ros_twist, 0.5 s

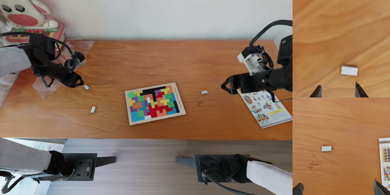R 301 -343 146, 42 9 -90, 19 -98 -1, 92. L 370 332 59, 27 -12 -95, -54 -84 -5, 41. Camera 53 -1 558, 42 1 -91, 1 -100 0

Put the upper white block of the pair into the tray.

right_twist: {linear: {x: 0.001, y: 0.001, z: 0.000}, angular: {x: 0.00, y: 0.00, z: 0.00}}
right_gripper: {position: 0.091}
left_twist: {linear: {x: 0.010, y: -0.003, z: -0.028}, angular: {x: 0.01, y: 0.00, z: -0.09}}
left_gripper: {position: 0.040}
